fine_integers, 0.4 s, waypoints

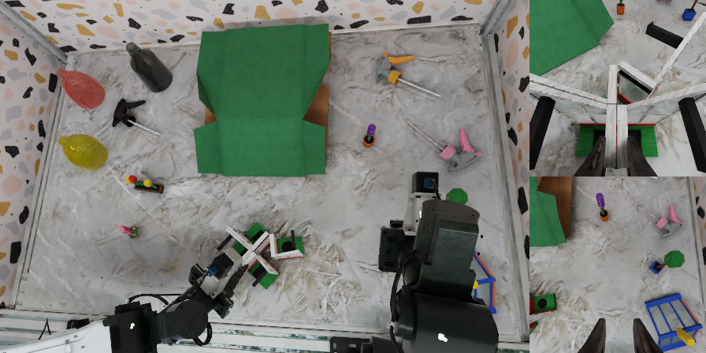R 233 -328 227, 53 -2 -85, -5 -100 -1, 26. L 169 -27 99, 61 -54 -57, -66 -75 0, 18. Camera 146 -210 844, 27 18 -95, 4 -98 -17
23328,-32833,22665,30096,-802,8685,2622,16896,-2674,9897,23641,-8873,12317,1798

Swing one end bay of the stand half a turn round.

23350,-32817,22658,30104,-775,8687,2674,18979,-1204,10131,24713,-6502,13681,0
